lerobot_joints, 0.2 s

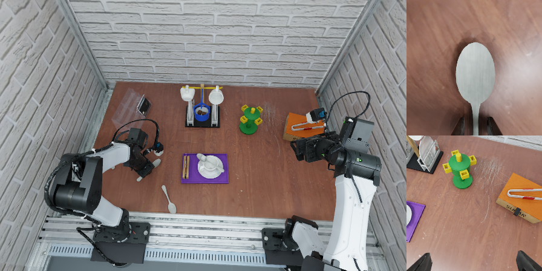R joints -17 54 68 -63 -23 -25, 250 -310 292, 69 20 -70, 29 -96 1, 82. L joints -6 88 40 -34 5 34, 250 261 14, 13 -10 -99, -65 -76 -1, 22. Camera -150 -5 932, 54 3 -84, 4 -100 -1
{"right_j1.pos": -16.8, "right_j2.pos": 53.7, "right_j3.pos": 68.4, "right_j4.pos": -63.4, "right_j5.pos": -23.4, "right_j6.pos": -25.2, "right_grip.pos": 87, "left_j1.pos": -6.4, "left_j2.pos": 87.8, "left_j3.pos": 40.1, "left_j4.pos": -33.8, "left_j5.pos": 4.5, "left_j6.pos": 33.7, "left_grip.pos": 24}

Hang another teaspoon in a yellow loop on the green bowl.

{"right_j1.pos": -16.8, "right_j2.pos": 53.7, "right_j3.pos": 68.4, "right_j4.pos": -63.4, "right_j5.pos": -23.4, "right_j6.pos": -25.2, "right_grip.pos": 88, "left_j1.pos": -6.9, "left_j2.pos": 87.7, "left_j3.pos": 40.0, "left_j4.pos": -33.7, "left_j5.pos": 3.9, "left_j6.pos": 32.8, "left_grip.pos": 0}
